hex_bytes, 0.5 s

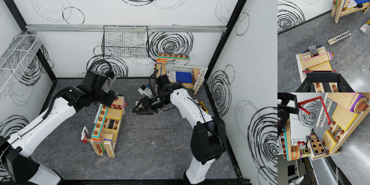R 0 665 428, -85 51 -15, 46 85 27, 36. L -128 612 489, 33 71 62, 88 0 -47, 42. Camera 897, 1 77 64, 100 -1 0

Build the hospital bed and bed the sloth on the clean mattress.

80A7F28038028087E39918028027FA7FF7F87FFFFF
